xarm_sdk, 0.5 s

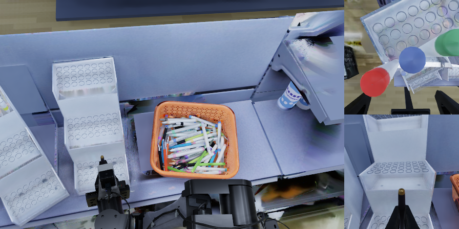R 228 54 158, 100 7 -3, 6 -100 -6, 8. L 270 357 302, 43 -1 -90, -1 -100 1, 92. Camera -75 7 893, 49 -18 -85, -20 -97 9
right.set_servo_cartesian([228.2, 54.4, 157.8, -113.8, -86.1, -62.5])
right.set_gripper_position(73)
left.set_servo_cartesian([270.2, 357.2, 301.9, 179.2, -25.6, 0.0])
left.set_gripper_position(850)

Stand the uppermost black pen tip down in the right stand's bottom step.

right.set_servo_cartesian([224.2, 55.3, 149.8, -145.1, -87.4, -29.9])
right.set_gripper_position(0)
left.set_servo_cartesian([270.1, 357.1, 302.0, 179.2, -25.6, 0.0])
